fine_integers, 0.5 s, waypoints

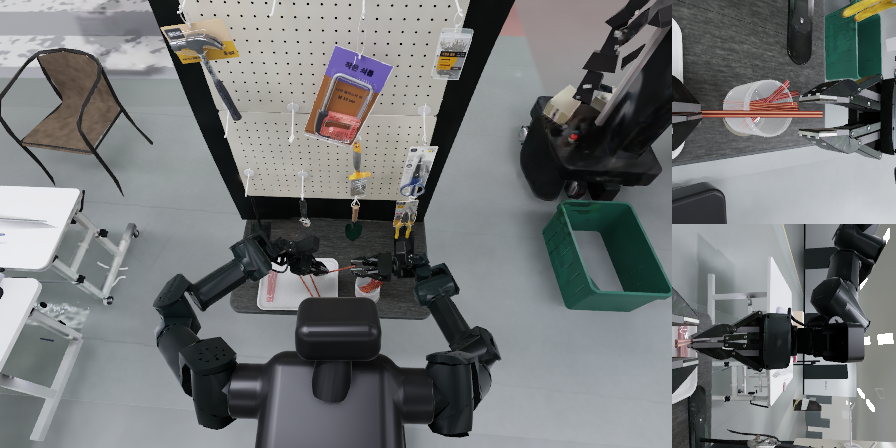R 458 -53 229, 3 100 -9, 100 -3 0, 24. L 462 56 187, -1 -70 -71, -100 2 -1, 3. Camera -160 -28 1394, 56 3 -83, 3 -100 -2
45845,-5285,22928,-12940,-12622,-11894,2437,46247,5606,18654,17424,-17847,7210,306

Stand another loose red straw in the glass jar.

45948,-5025,22827,-12942,-12609,-11893,0,46270,5620,18684,17421,-17838,7200,2440
